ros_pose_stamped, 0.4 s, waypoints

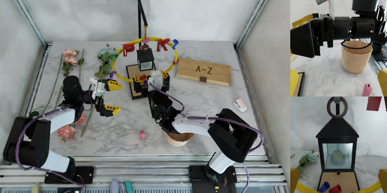R 363 -36 231, 98 18 1, 18 -98 0, 93. L 260 88 216, -3 -100 0, -100 3 1, 91. Camera -158 -9 950, 50 -1 -87, -1 -100 1
right_pose: {position: {x: 0.3631, y: -0.0363, z: 0.2307}, orientation: {x: -0.701, y: -0.062, z: -0.708, w: 0.063}}
right_gripper: {position: 0.0930}
left_pose: {position: {x: 0.2600, y: 0.0882, z: 0.2160}, orientation: {x: 0.497, y: -0.504, z: 0.488, w: 0.510}}
left_gripper: {position: 0.0914}

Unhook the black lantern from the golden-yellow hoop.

right_pose: {position: {x: 0.4335, y: -0.0213, z: 0.2280}, orientation: {x: -0.703, y: -0.065, z: -0.705, w: 0.067}}
left_pose: {position: {x: 0.2599, y: 0.0882, z: 0.2151}, orientation: {x: 0.500, y: -0.502, z: 0.485, w: 0.512}}
left_gripper: {position: 0.0925}
